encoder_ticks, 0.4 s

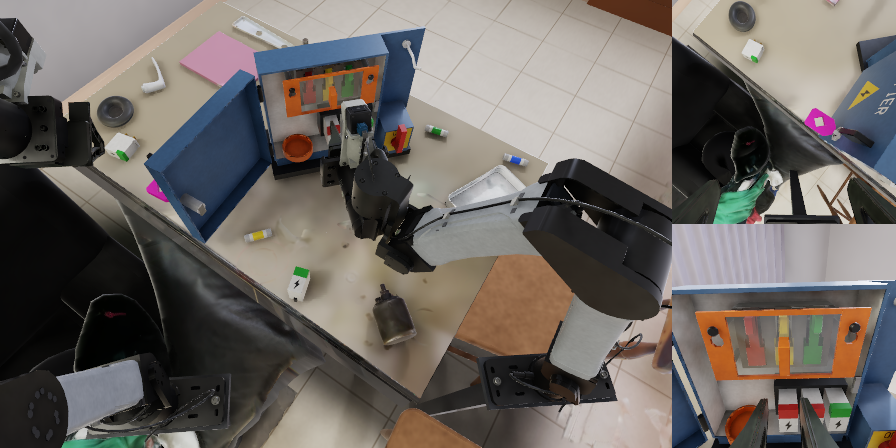R joints 53 110 51 59 43 1, 384 7 187, 98 17 0, 17 -98 -2, 24. L joints 13 76 98 -85 5 11, 266 359 304, 46 2 -89, 2 -100 -1, 92. Camera -60 53 693, 46 -5 -88, -6 -100 2
2650,3295,2629,2714,2535,2056,24,2201,2909,3166,1079,2108,2177,92

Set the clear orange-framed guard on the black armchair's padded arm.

2630,3312,2650,2707,2508,2048,24,2201,2909,3166,1079,2108,2177,92
